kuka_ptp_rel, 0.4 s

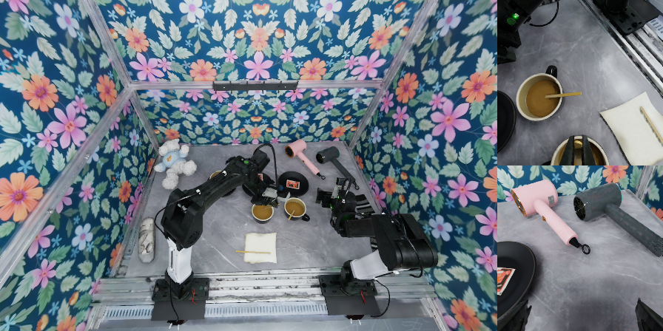R joints -1 85 18 45 6 6, 369 -323 80, 91 -10 -41, -12 -99 -3, 96. L joints -40 110 97 -61 42 75, 252 -49 178, -28 -64 -72, -87 48 -9, 6. Camera -126 67 876, 64 -2 -77, -2 -100 0

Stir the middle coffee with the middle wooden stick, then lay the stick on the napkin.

L: PTP_REL {A1 -6.94, A2 -2.14, A3 0.94, A4 -1.64, A5 -12.00, A6 -10.93}
L: GRIP(0.0)
